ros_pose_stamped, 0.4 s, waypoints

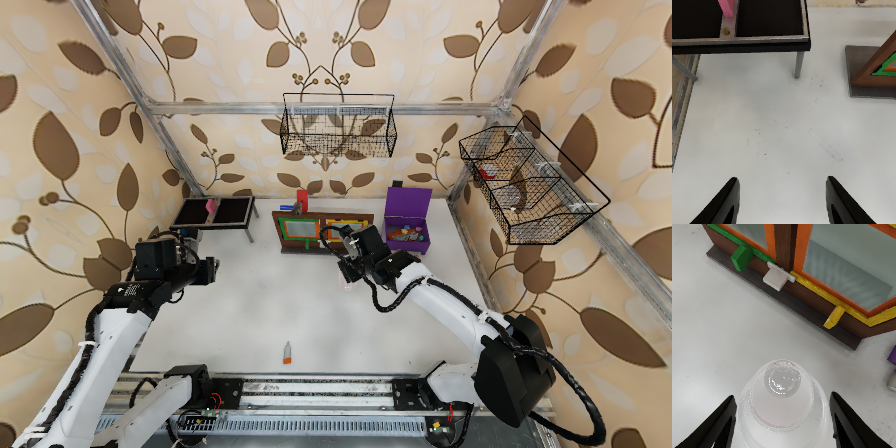R 322 -96 150, 52 34 -79, 55 -83 0, 67. L 288 318 199, 70 0 -72, -1 -100 0, 59. Camera -55 -54 801, 63 0 -78, 0 -100 0
right_pose: {position: {x: 0.3225, y: -0.0957, z: 0.1501}, orientation: {x: -0.905, y: -0.273, z: -0.313, w: 0.093}}
right_gripper: {position: 0.0665}
left_pose: {position: {x: 0.2882, y: 0.3175, z: 0.1991}, orientation: {x: 0.927, y: -0.003, z: 0.376, w: 0.001}}
left_gripper: {position: 0.0589}

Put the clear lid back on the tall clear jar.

right_pose: {position: {x: 0.3231, y: -0.0943, z: 0.1393}, orientation: {x: -0.903, y: -0.276, z: -0.315, w: 0.096}}
right_gripper: {position: 0.0627}
left_pose: {position: {x: 0.2880, y: 0.3175, z: 0.1990}, orientation: {x: 0.926, y: 0.001, z: 0.376, w: -0.001}}
left_gripper: {position: 0.0600}
